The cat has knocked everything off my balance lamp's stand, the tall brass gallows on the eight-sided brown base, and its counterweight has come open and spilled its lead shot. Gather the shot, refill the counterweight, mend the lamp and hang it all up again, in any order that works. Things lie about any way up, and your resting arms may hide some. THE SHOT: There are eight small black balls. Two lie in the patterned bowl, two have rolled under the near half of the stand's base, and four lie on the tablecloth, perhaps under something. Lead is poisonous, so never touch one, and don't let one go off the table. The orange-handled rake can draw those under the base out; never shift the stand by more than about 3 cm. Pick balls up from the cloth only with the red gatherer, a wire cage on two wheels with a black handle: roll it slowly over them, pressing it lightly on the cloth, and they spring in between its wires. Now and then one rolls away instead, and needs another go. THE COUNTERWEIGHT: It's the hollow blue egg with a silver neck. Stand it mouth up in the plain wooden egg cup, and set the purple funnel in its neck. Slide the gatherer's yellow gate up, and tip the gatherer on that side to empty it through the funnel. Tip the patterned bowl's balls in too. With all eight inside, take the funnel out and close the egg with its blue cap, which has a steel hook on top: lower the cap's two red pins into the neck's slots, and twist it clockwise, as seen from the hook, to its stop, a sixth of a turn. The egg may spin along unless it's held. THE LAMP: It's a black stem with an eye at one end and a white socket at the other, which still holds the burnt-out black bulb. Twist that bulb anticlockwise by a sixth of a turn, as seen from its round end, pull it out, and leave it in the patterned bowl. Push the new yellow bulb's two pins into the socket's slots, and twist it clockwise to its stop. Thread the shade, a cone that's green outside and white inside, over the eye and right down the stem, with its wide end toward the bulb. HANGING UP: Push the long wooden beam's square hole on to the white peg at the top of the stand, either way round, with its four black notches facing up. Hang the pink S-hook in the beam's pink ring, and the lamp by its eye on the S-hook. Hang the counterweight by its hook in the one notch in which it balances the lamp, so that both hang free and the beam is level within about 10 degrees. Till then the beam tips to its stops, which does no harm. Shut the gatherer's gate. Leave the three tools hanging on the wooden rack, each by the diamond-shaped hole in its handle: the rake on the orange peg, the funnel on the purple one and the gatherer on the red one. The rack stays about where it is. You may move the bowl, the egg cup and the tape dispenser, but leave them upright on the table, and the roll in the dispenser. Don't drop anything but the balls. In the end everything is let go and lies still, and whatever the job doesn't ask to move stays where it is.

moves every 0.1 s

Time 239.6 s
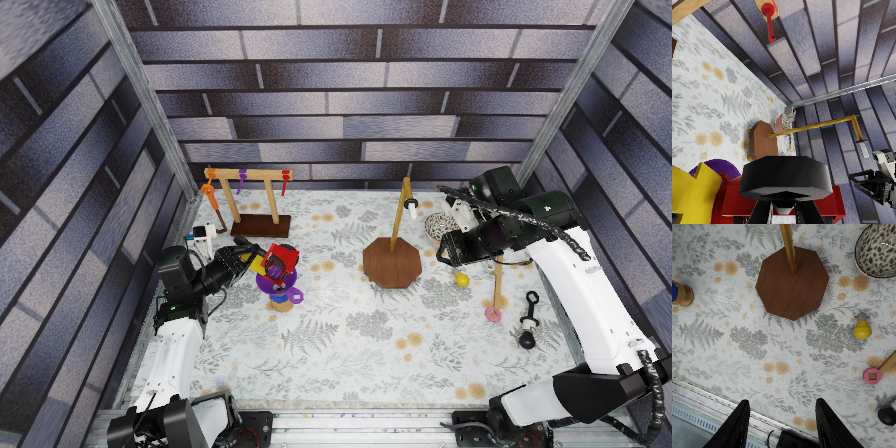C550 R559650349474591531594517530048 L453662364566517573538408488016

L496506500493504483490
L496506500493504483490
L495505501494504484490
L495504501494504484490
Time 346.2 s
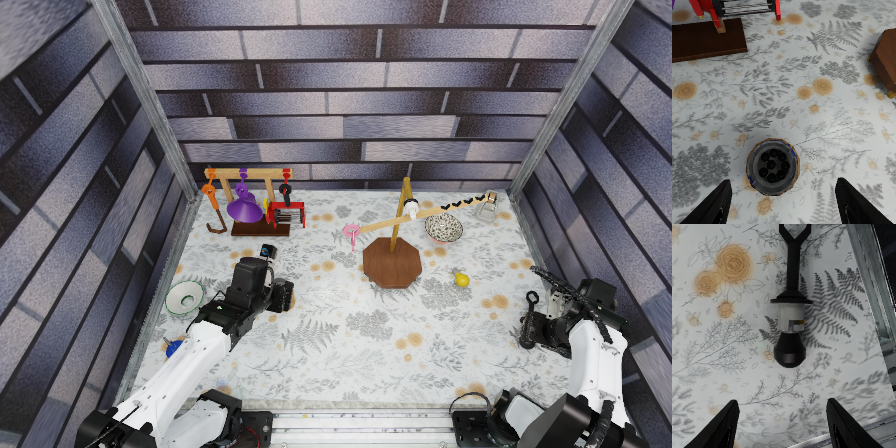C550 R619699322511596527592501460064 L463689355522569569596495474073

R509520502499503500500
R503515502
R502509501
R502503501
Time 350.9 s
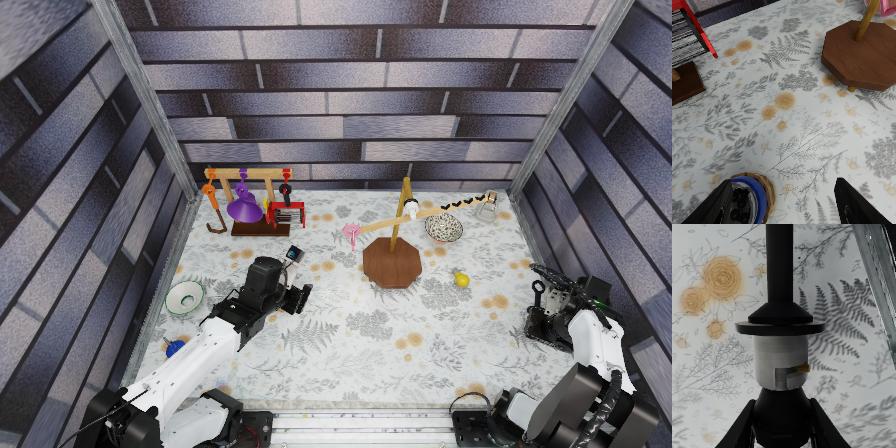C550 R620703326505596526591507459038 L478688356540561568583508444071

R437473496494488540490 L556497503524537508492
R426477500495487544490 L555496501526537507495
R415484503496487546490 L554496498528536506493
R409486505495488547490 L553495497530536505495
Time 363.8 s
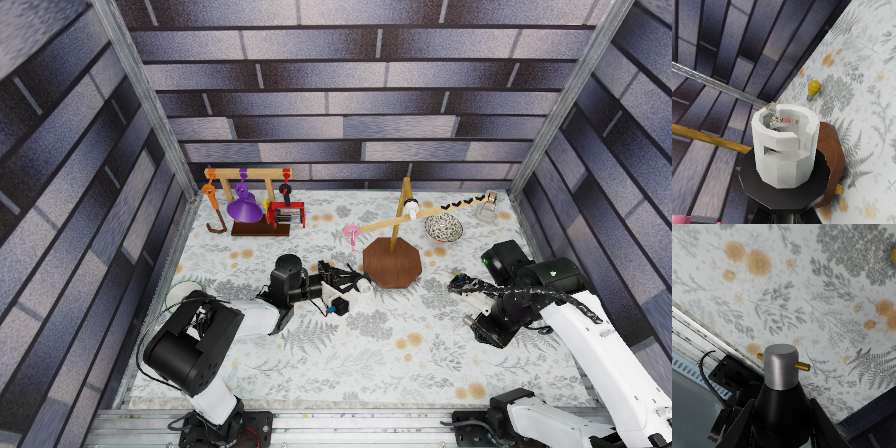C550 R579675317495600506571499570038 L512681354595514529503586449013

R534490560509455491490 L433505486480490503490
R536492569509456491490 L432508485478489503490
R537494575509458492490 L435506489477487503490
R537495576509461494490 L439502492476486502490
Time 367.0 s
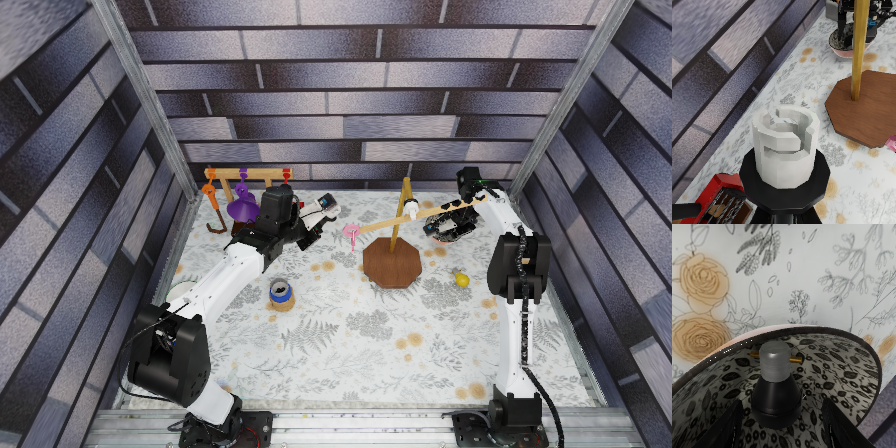C550 R587712415490596528461470587058 L493665387557550565553538424013

R500504502
R500506501
R500506500
R500504500
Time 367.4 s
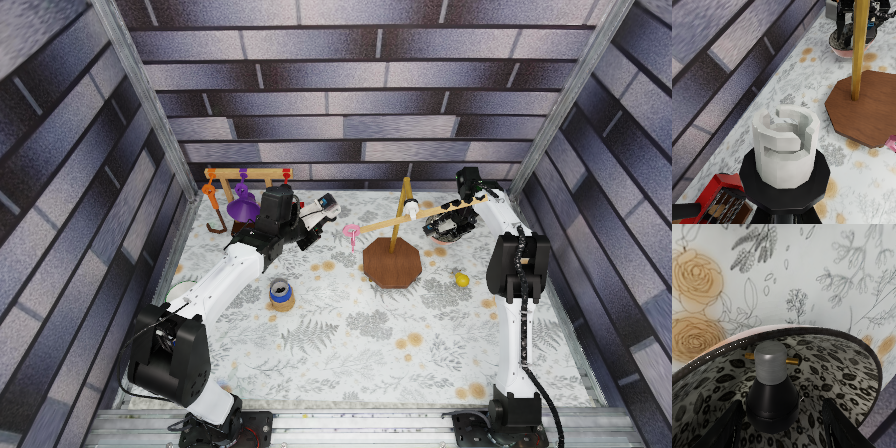C550 R587713415490595528461470587058 L493665387557550565553538424013

R500502499
hold
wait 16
R503487494
R505473489499500500500
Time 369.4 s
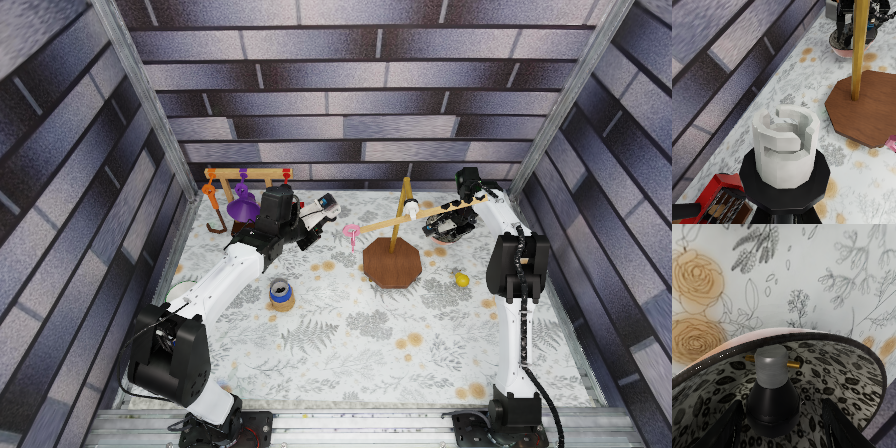C550 R587713415490596527461471587058 L493665387557550565553538424013

R507460486499504505500
R508447487501508509500
R513433488504515516500
R521425487506523522500
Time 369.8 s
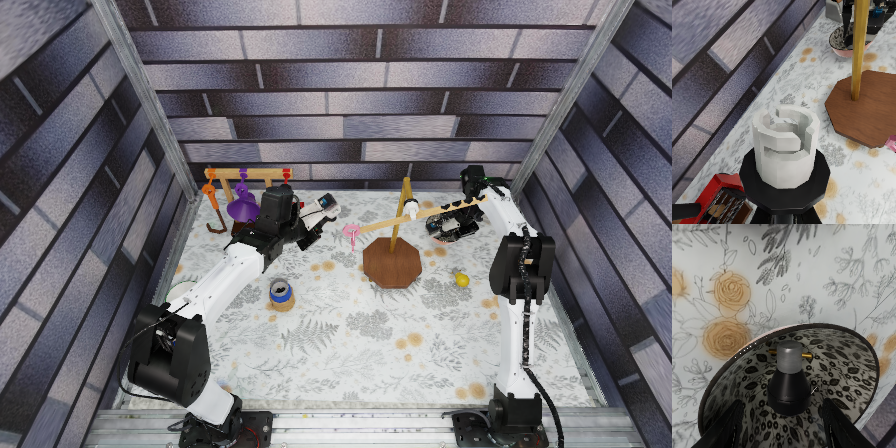C550 R588707410485596524469473591058 L493665387557550565553538424013

R527423482506528527500
R526427479506531530500
R518437475505531532500
R512443475505531532500
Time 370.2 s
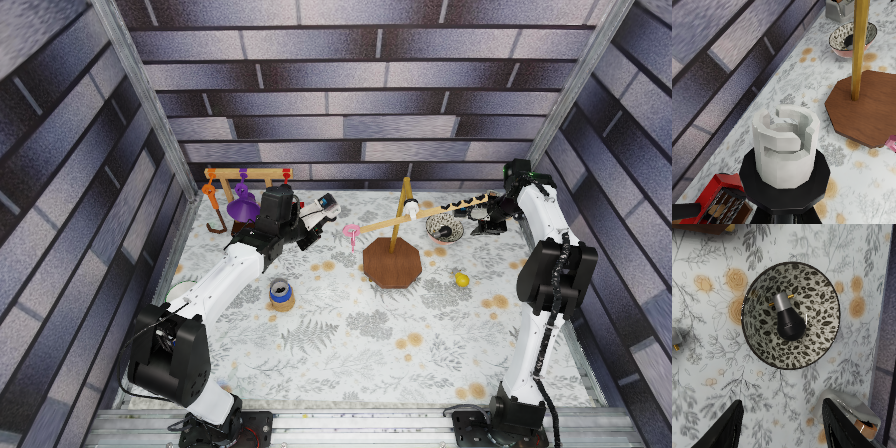C550 R600692402472591531506469595058 L493665387557550565553538424013

R508449475505531532500
R508452477506531532500
R507459477507532532500
R506465477507532531500
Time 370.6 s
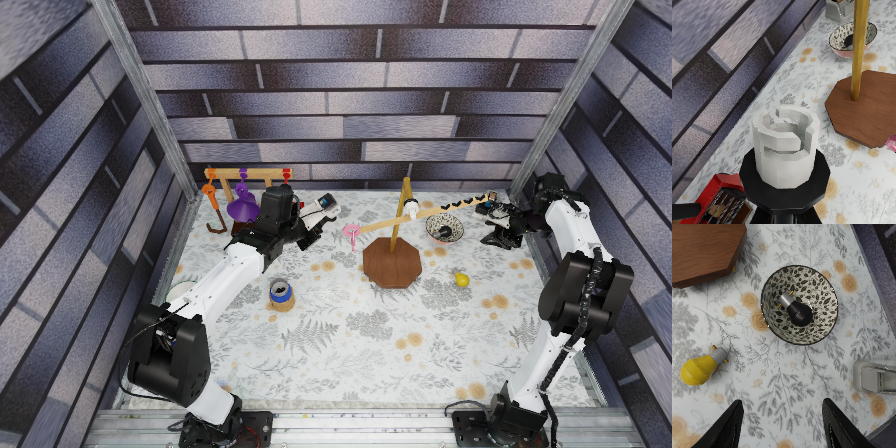C550 R604687390460583540545480587058 L493665387557550565553538424013

R504474477507532530500
R503479480508532530500
R501487480509532529500
R500492481510531528500
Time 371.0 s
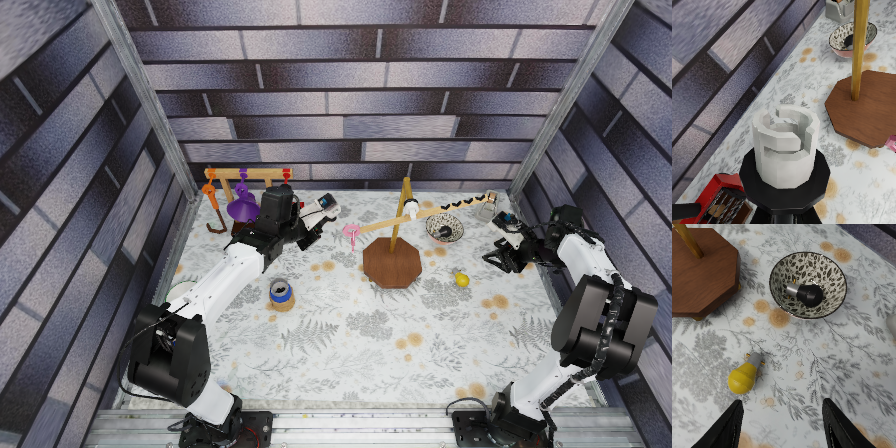C550 R604691376456574551575500566058 L493665387557550565553538424013

R499496483511530527496
R499498485512530526500
R499500487513529525500
R499501487514529524500
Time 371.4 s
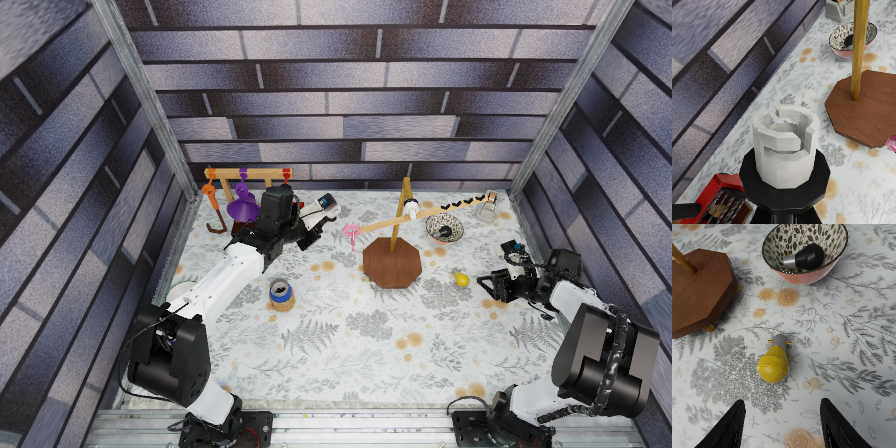C550 R601703363457565563590522538055 L493665387557550565553538424013

R499497489515527521500
R499494490517526519500
R500488500517521514500
R502485507517518510500
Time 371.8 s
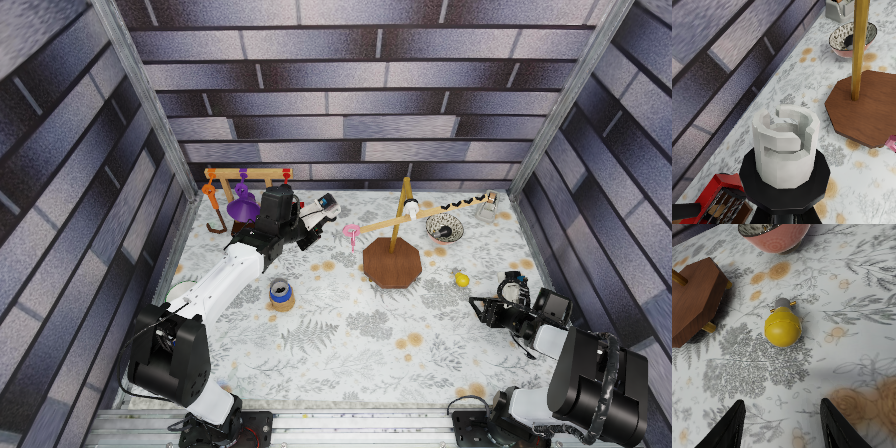C550 R596712353463556574590541514055 L493665387557550565553538424013

R502482520516510505500
R499484525514504501500
R500483525512500498500
R503482519511500497500
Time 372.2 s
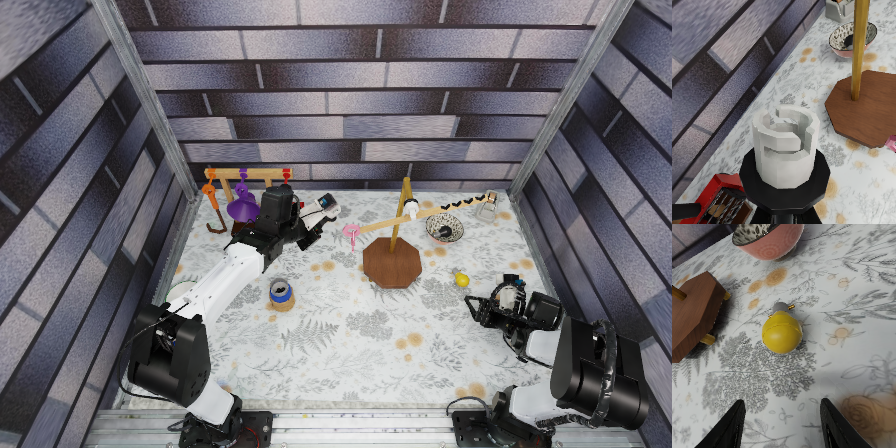C550 R595714355464552578589545510055 L493665387557550565553538424013

R506479516511501496500
R505480514510501497500
R504482512509500497500
R504483511508500497500
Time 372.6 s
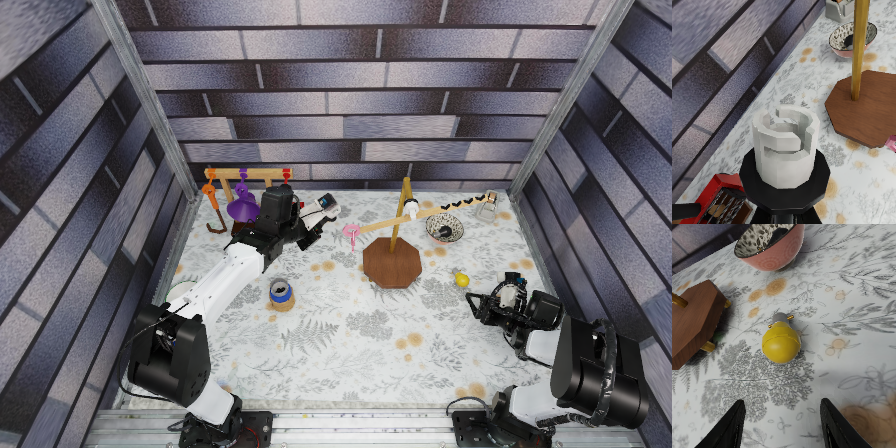C550 R595713357466550580589543511055 L493665387557550565553538424013

R503485509507500498500
R502487507505500498500
R502489506504500498500
R501492504503499499500
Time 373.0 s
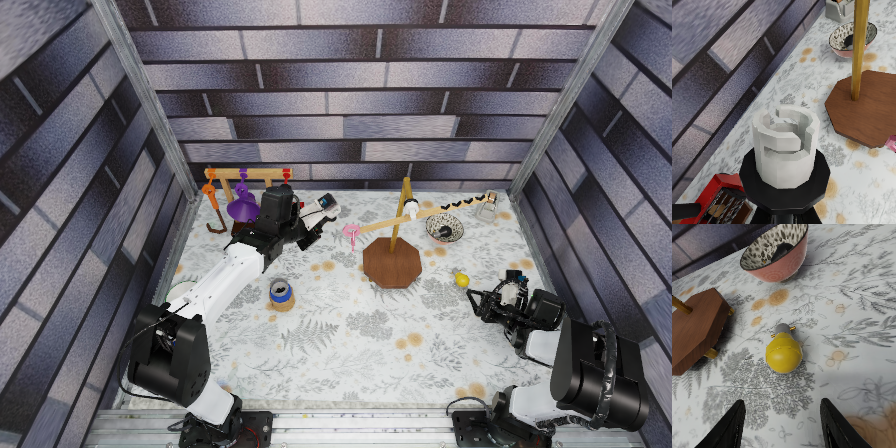C550 R596710358467547582590542513055 L493665387557550565553538424013

R502495503
R501498501
hold
hold
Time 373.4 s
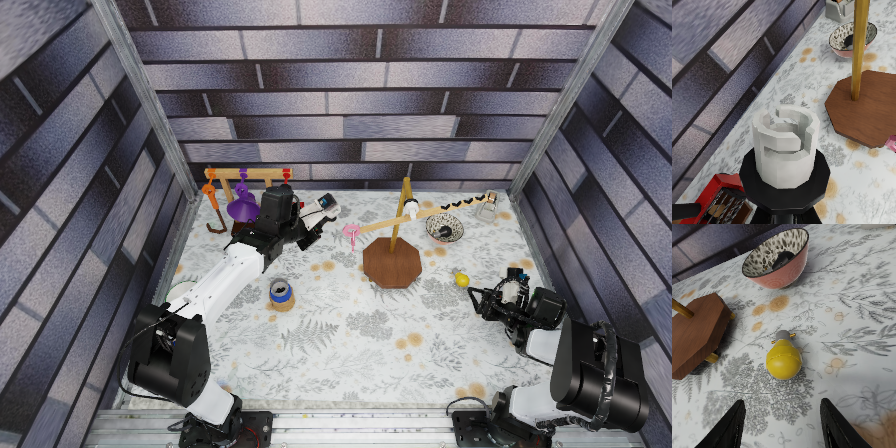C550 R596709359467546582590541513055 L493665387557550565553538424013

hold
R499501499
R498501499
R499501499
R499502499
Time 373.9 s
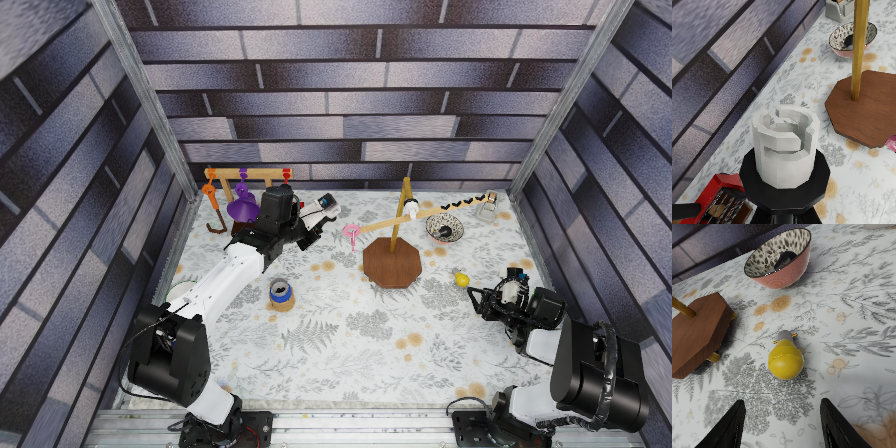C550 R596709359466546582590541514055 L493665387557550565553538424013

hold
hold
hold
R499503511501502499500
R497505523502503499500
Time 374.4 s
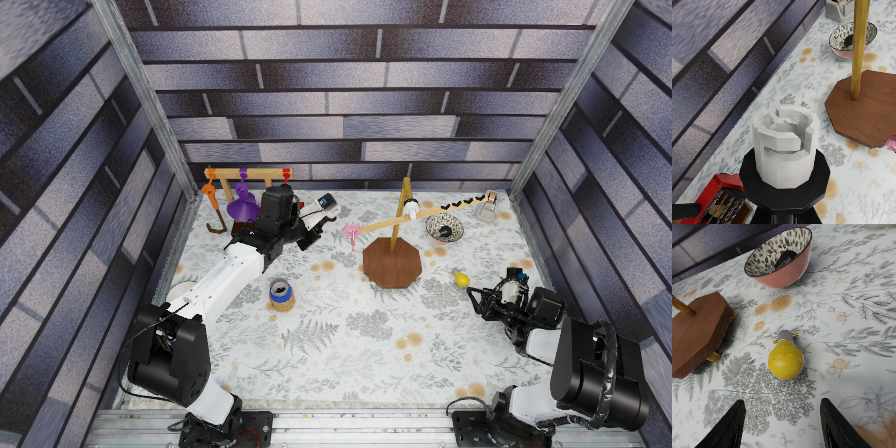C550 R595710360465546582590541515055 L493665387557550565553538424013

R495510532501504499500
R494511537501504499500
R496509531502505498500
R497508524502504499500
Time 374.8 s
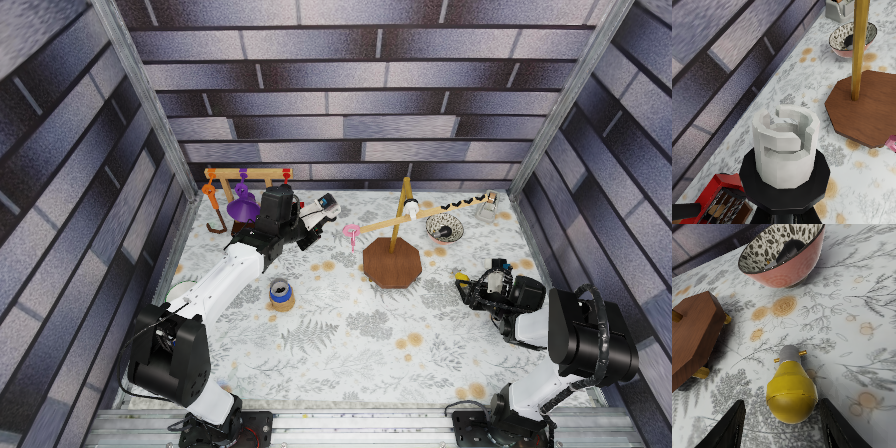C550 R591715369464548580590542516055 L493665387557550565553538424013

R501505514502504499500
R504502509501504499500
R505499507502504499500
R504499505501504499500
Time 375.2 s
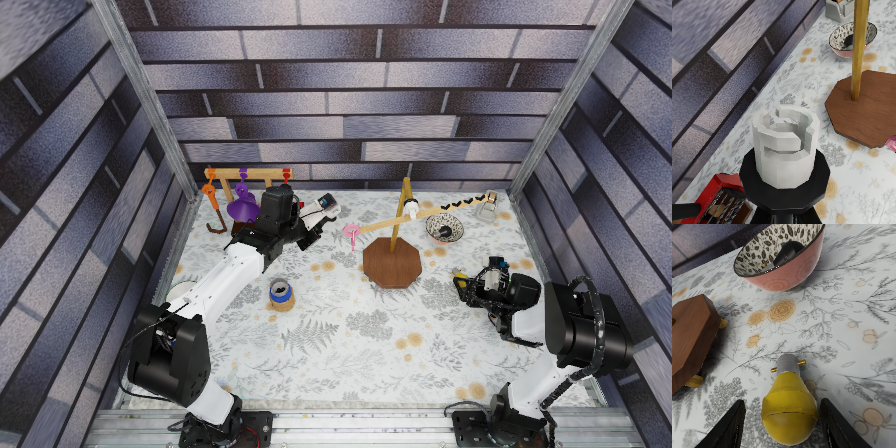C550 R591715371465547581590541515055 L493665387557550565553538424013

R503500504501503499500
R503501504500503500500
R502501503
R502502502
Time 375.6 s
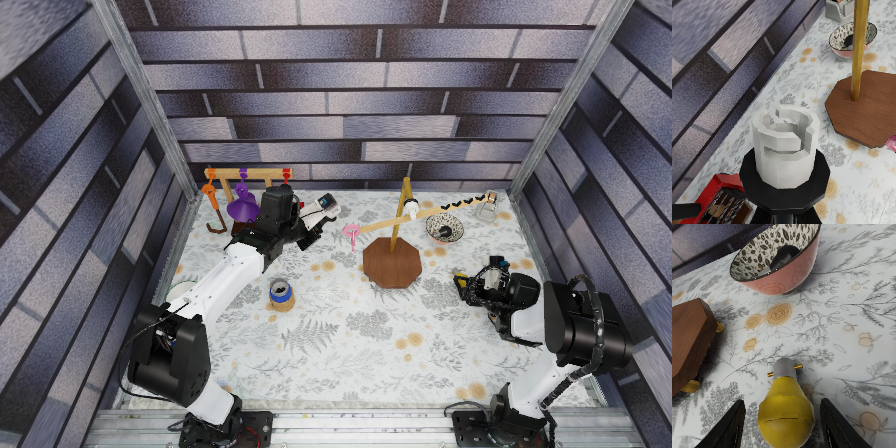C550 R591715372467547582590541513055 L493665387557550565553538424013

R501501501500501500494
R500501501500500500494
R499501499500500500460
R499502498500500500460
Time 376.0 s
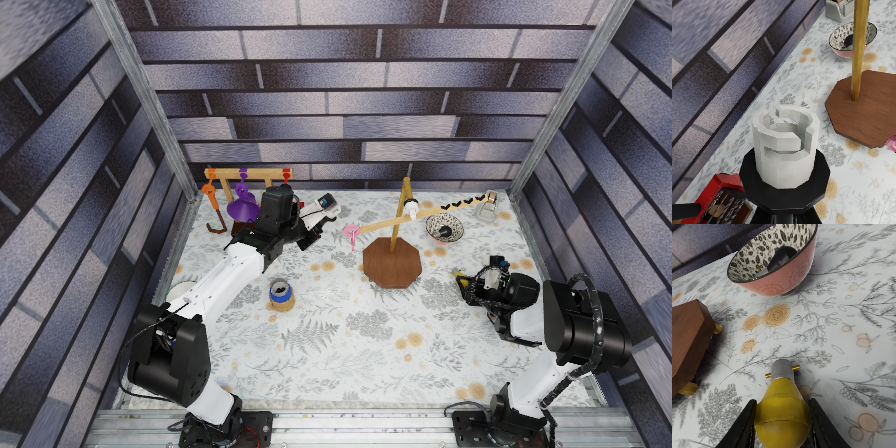C550 R592716372467547582590541513038 L493665387557550565553538424013

R499502498500500500463
R499502498499500500463
R499502497499500500463
R499502497
R499502497
R499502497
R499502497
R499502497
R499502497
R499502497
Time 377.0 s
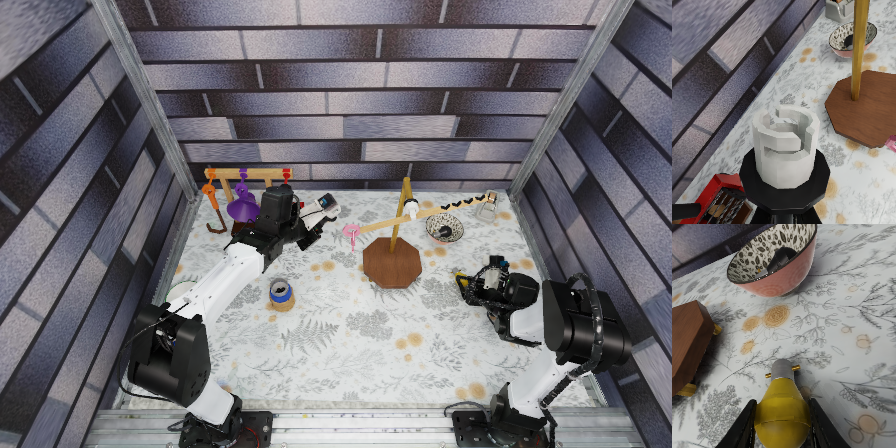C550 R592716372468547582591540512038 L493665387557550565553538424013

R499502497
R499502497
R499502498
R499502498
R499502498
R499502498
R500502498
R500502499
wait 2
R499492497497500501490 L493497491502504503490
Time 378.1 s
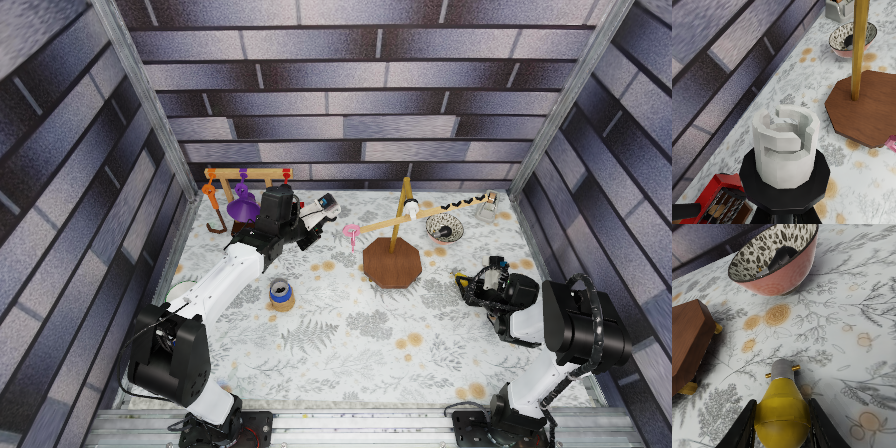C550 R591716372468547582591540512038 L493665387557550565552538424013

R499482495495500502490 L486493482504509506490
R496471495495497501490 L479498472506512509490
R494463499498493500490 L474504464508513511490
R485457501499488499490 L479522461511513512490
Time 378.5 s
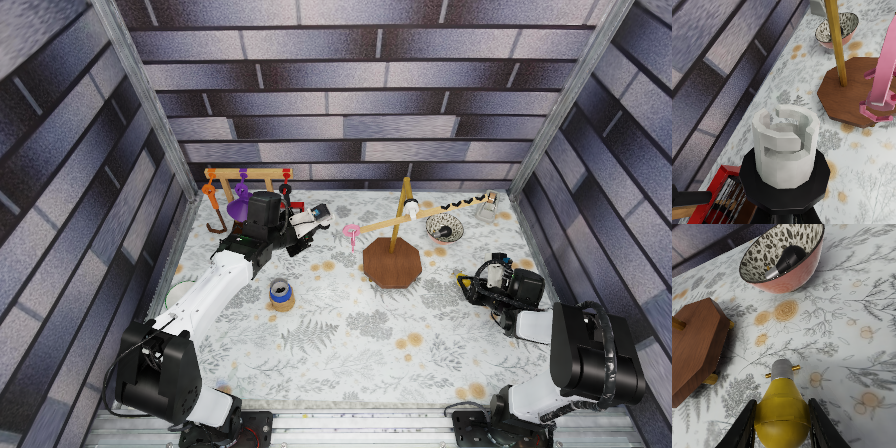C550 R590709369466552578590542511038 L487664380560551562541547422013

R475456497498484499490 L486537462514514512490
R459455486497480500490 L496552465514514513490
R447454477496478501490 L502554470516514512490
R440461469496479500490 L511552477516513512490
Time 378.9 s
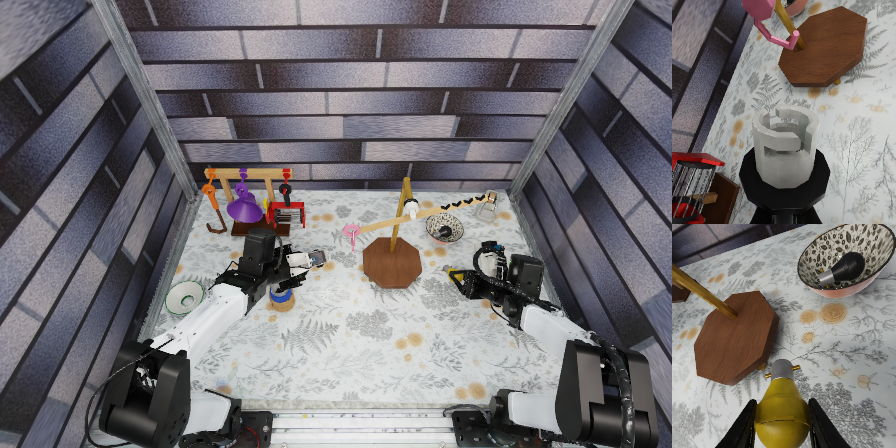C550 R577696364453556568587542525038 L485685366561556556523555420013

R440467466496480500490 L519550481516513511490
R440474464496480499490 L528537494516512510490
R442477465496480498490 L533530505515510510490
R445480477498479498490 L544518517514508508490
